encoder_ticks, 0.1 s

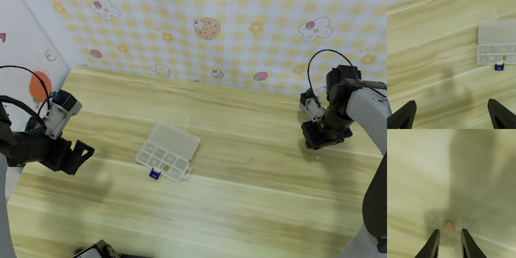R joints -3 114 78 -54 0 -25, 359 -251 22, -1 0 -100, 37 -93 0, 29. L joints 37 74 64 -65 24 56, 250 329 169, 43 -19 -88, -38 -92 1, 92. Camera 61 10 723, 40 9 -91, 11 -99 -5
2011,3346,2932,1433,2049,1764,29,2464,2895,2776,1313,2321,2682,92

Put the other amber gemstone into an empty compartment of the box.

2009,3350,2926,1441,2049,1751,30,2464,2895,2776,1313,2321,2682,92
